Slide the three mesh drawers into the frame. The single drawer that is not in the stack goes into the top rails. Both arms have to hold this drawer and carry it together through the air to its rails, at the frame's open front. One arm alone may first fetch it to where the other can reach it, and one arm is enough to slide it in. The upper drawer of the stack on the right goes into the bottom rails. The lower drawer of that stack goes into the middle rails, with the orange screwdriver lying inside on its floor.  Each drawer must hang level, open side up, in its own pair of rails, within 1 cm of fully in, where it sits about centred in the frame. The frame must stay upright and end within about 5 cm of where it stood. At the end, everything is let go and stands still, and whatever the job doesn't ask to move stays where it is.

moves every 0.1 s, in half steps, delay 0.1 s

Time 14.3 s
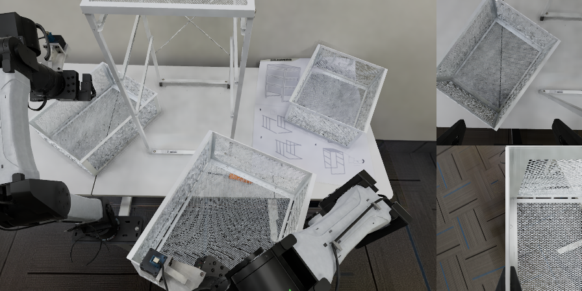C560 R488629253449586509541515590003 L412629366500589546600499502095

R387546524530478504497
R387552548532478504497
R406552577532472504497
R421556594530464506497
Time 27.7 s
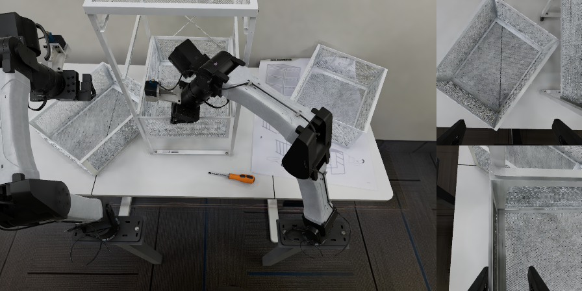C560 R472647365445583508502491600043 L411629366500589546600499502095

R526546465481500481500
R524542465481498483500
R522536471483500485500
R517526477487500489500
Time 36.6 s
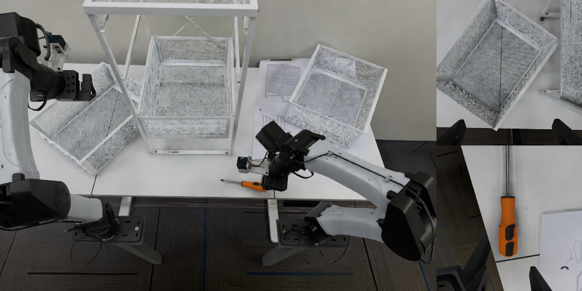C560 R544687330484599504520499598045 L411629366500589546600499502095

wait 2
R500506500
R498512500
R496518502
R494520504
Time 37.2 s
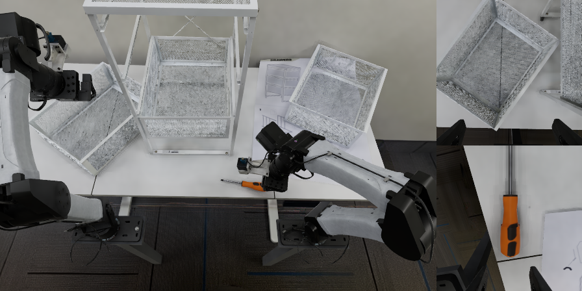C560 R544688329485599502520501598045 L411629366500589546600499502095

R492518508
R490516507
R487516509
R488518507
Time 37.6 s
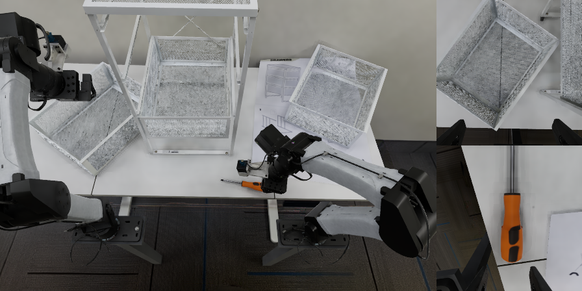C560 R544691329486599501520501598045 L411629366500589546600499502095

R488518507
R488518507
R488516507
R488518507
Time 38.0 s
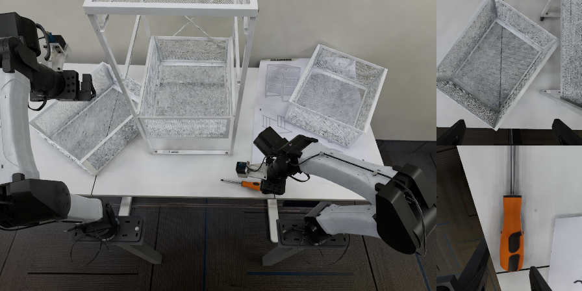C560 R544694329486599501520502598045 L411629366500589546600499502095

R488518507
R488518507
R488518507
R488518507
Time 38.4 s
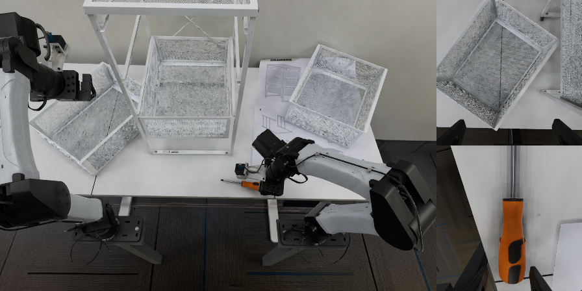C560 R543697329486599501520502598045 L411629366500589546600499502095

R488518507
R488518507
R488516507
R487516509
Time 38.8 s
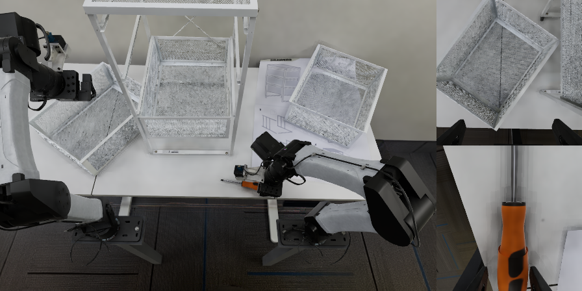C560 R543700329486599501520502598045 L411629366500589546600499502095

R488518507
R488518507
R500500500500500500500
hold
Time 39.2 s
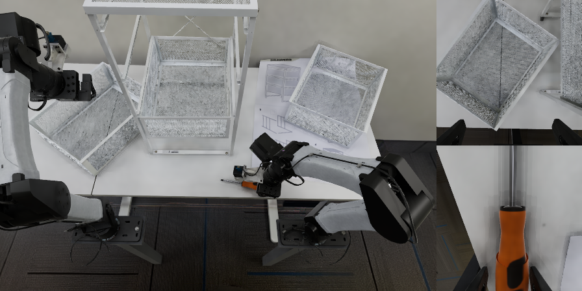C560 R542701330486599502520501598045 L411629366500589546600499502095

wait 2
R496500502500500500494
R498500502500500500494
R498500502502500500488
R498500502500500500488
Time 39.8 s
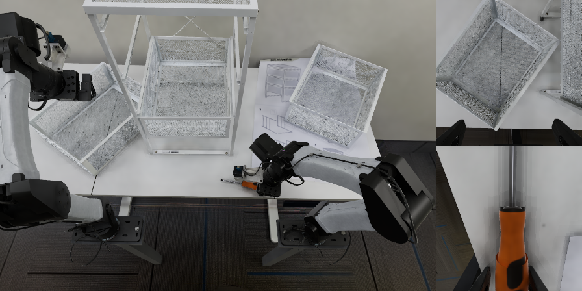C560 R542701330486599502520501598038 L411629366500589546600499502095

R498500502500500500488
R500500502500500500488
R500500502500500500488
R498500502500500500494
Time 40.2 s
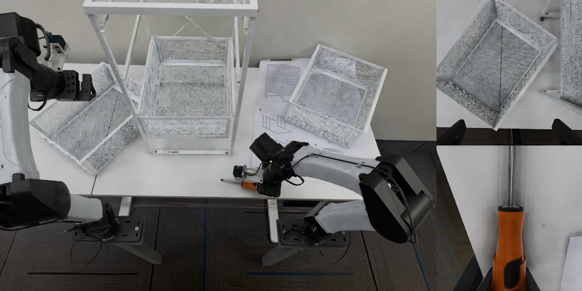C560 R542701330486599502520501598029 L411629366500589546600499502095

R498500500500500500494
R508474504500500500494
R518446507500502500504
R533404516500506500500
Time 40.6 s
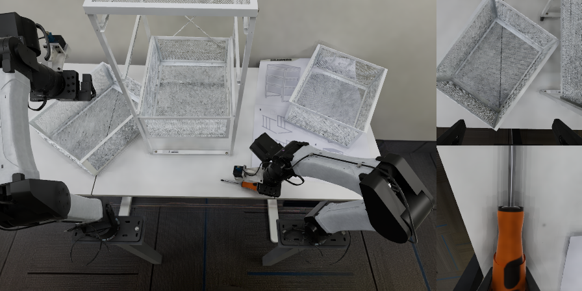C560 R543700330486599501520502598029 L411629366500589546600499502095

R543372526502510500500
R556362535500518498500
R566370534494522494500
R576386536488528491500
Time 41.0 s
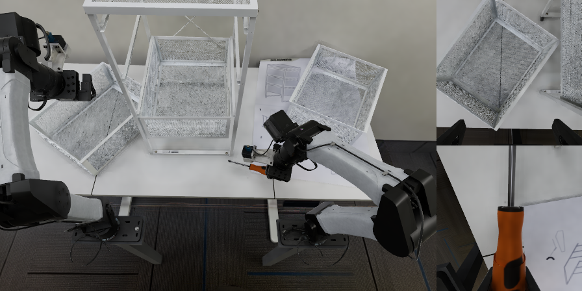C560 R548682338485599506530499595029 L411629366500589546600499502095

R580396542486532491500
R574420542486532493500
R564436538488530493500
R556448535490526493500
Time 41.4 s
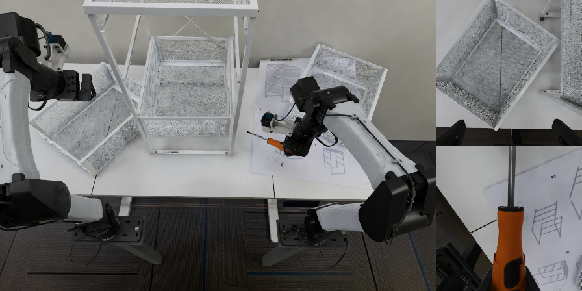C560 R560666349488599505548501587029 L411629366500589546600499502095

R539462520494518496500
R542466530496520496500
R550468537496524496500
R559464555498532496500
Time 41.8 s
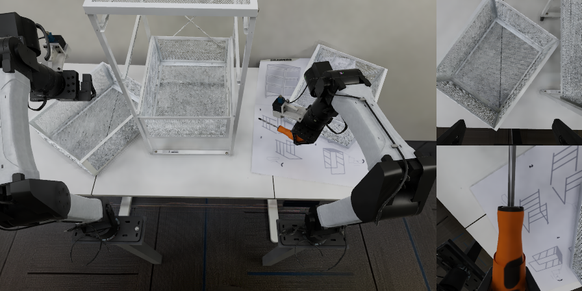C560 R565661354489599503557504582029 L411629366500589546600499502095

R561470561500534494500
R561474559500534494500
R561478559500536494500
R563482560500538496500
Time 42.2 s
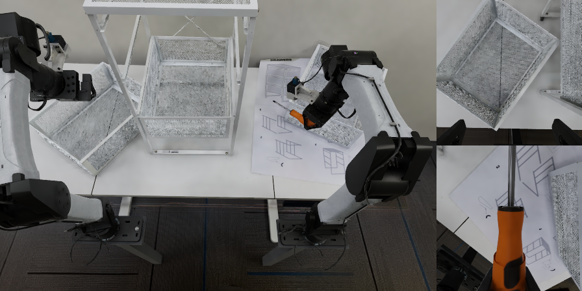C560 R575658366490599504571504570029 L412629366500589546600499502095

R565486560500538496500
R565488560500538496500
R565494560500538496500
R563500560502538496500
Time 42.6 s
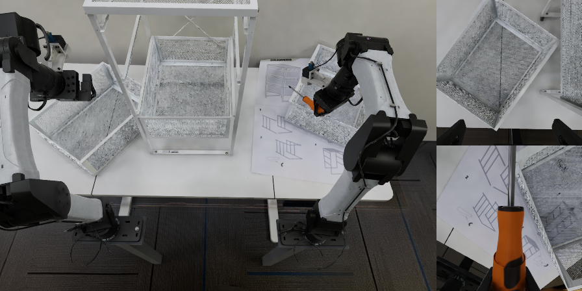C560 R585657378491599506583504556029 L411629366500589546600499502095

R565504560502540496500
R546500539502530496500
R548506543504528496500
R550512545504530496500
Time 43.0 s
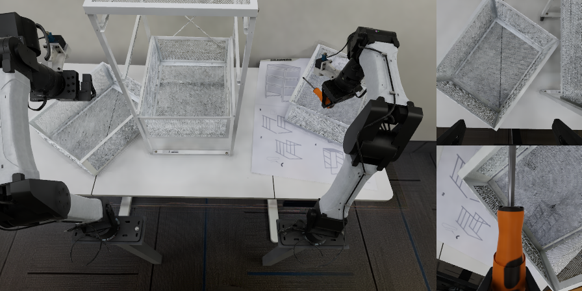C560 R593660386492599507591504542029 L411629366500589546600499502095

R561520561508534496500
R551518549506528494500
R547524547508528494500
R547528551510528495500
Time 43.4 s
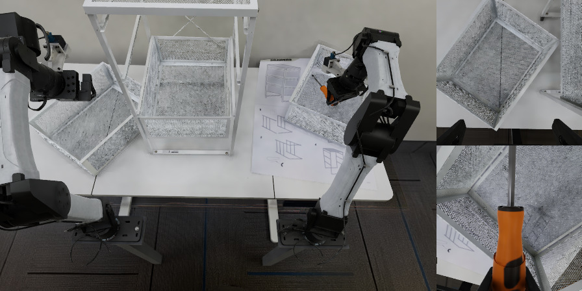C560 R600665393493599507595505529029 L411629366500589546600499502095

R555536559510530495500
R549530553510526495500
R545538549510524495500
R542542544512522493500
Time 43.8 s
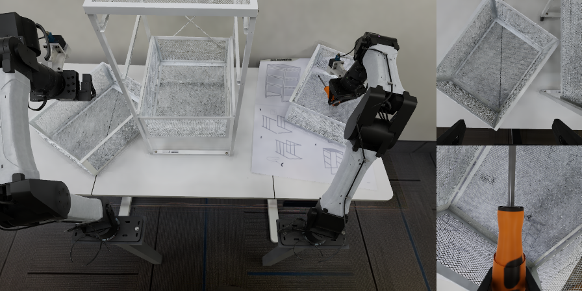C560 R605672398494599508598505520029 L411629366500589546600499502095

R545554547512524493500
R540550536508520494500
R534562530506518494500
R527564524506514494500
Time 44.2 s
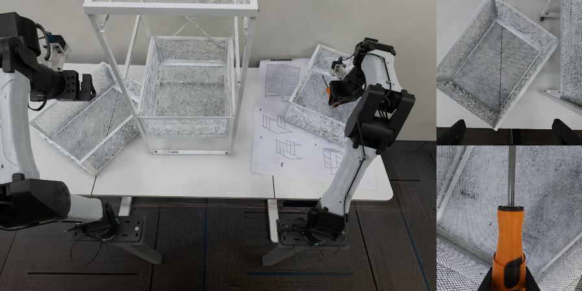C560 R610680404495599512599503511029 L411629366500589546600499502095

R523564519506512494500
R523560519506512494500
R523542519506510494500
R521530517506508494500
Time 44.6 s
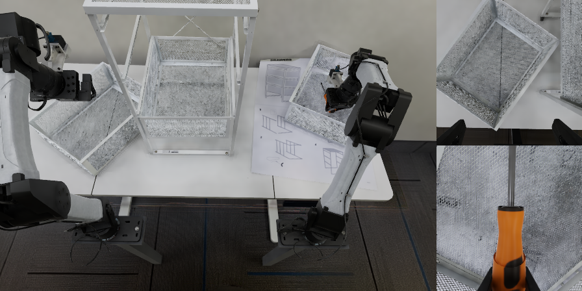C560 R611690405495599513600504507029 L411629366500589546600499502095

R519524513506508494500
R516526507504506494500
R514526503502506494500
R514524505502506494500
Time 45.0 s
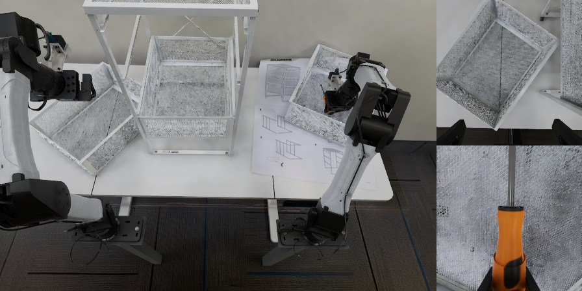C560 R612695406496599514600503506029 L411629366500589546600499502095

R514520505502506494500
R514520505502506494500
R514520503502506496500
R512516503502506496500
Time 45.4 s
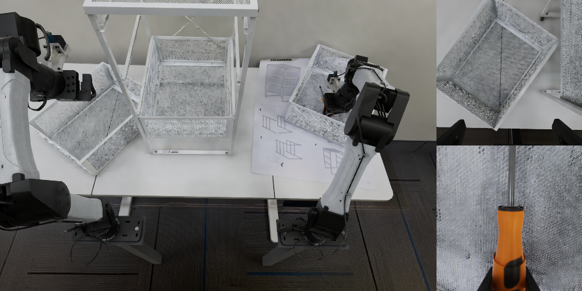C560 R612697406496599515600503506029 L411629366500589546600499502095

R512512503500506496500
R514506503500506496500
R514504503500506496500
R514502503502506494500
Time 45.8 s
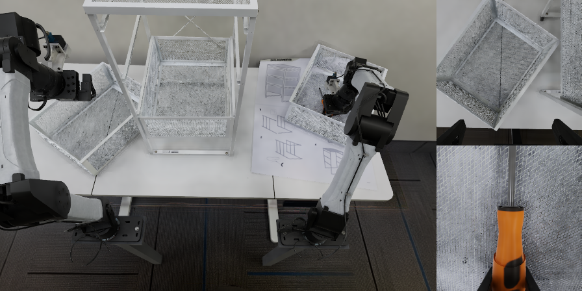C560 R612699406496599515600503506029 L411629366500589546600499502095

R514500503502506494500
R512498503502504496500
R508498500
R504498500
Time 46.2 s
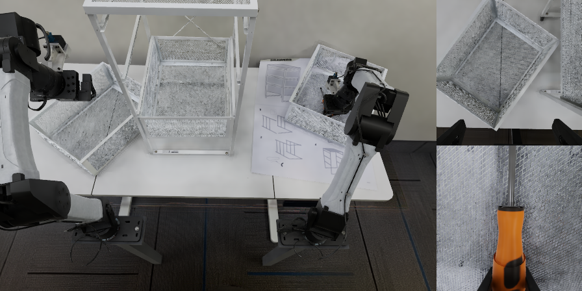C560 R613700406497599516600502504029 L411629366500589546600499502095

hold
hold
hold
hold
R498498500500500500521
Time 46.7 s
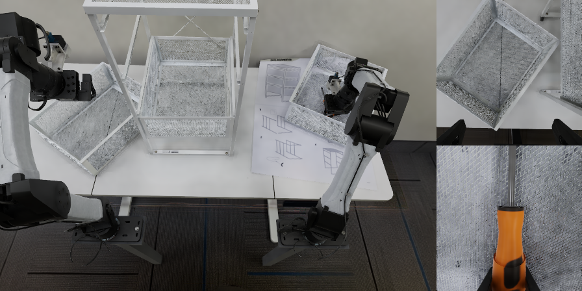C560 R614700406498599516600501503029 L411629366500589546600499502095

R498498500500500500521
R498498500500500500514
hold
hold
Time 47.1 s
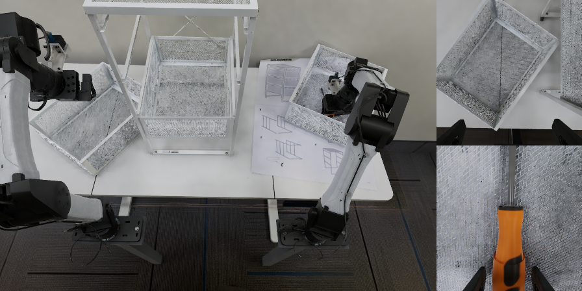C560 R614700407498599516600501503049 L411629366500589546600499502095

hold
R500470502
R502442504
R504394506502498500500
R504358506504496500500
R498338494506490502500
R491332477506484504500
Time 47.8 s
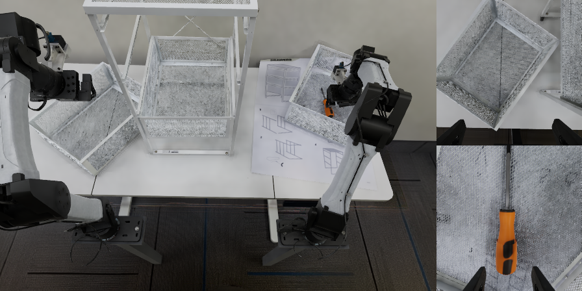C560 R615686410499598518600501503049 L411629366500589546600499502095

R484340455508472508500
R477346445511460515500
R471378436515452517500
R467402440517446519500
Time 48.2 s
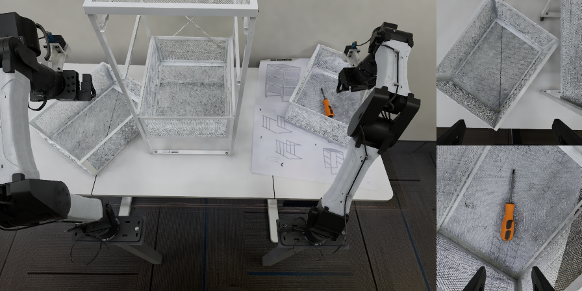C560 R615664407495597523599502514049 L411629366500589546600499502095

R463438444519442519500
R461464450521440521500
R459486454521438521500
R460490460527440520500
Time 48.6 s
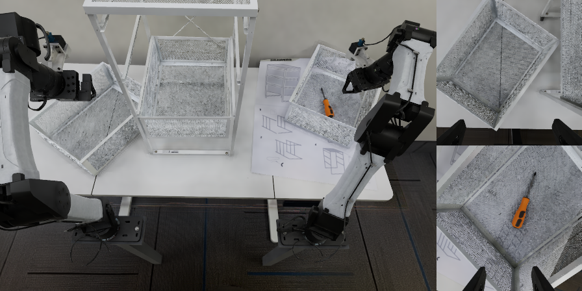C560 R613657398480594527593509536049 L411629366500589546600499502095

R460492464531440520500
R458490466537440518500
R460494468539440518500
R458500466541442518500
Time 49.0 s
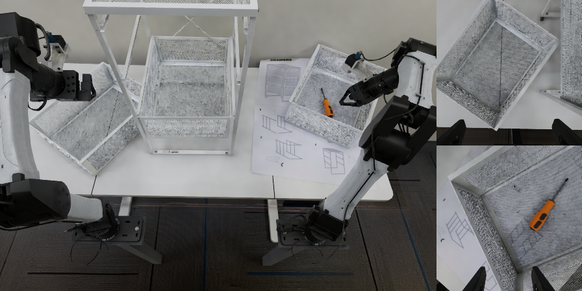C560 R608660391464589527579514559049 L411629366500589546600499502095

R467494480533456514500
R469494484533462512500
R471492488532466510500
R471496482529468512500
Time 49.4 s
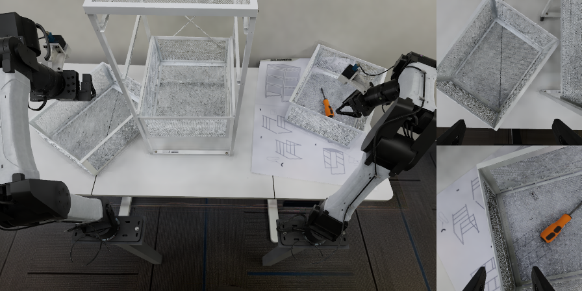C560 R605664386453584528565511575049 L411629366500589546600499502095

R475494485528472510500
R480486491522480507500
R480484493520484507500
R482482495520486507500
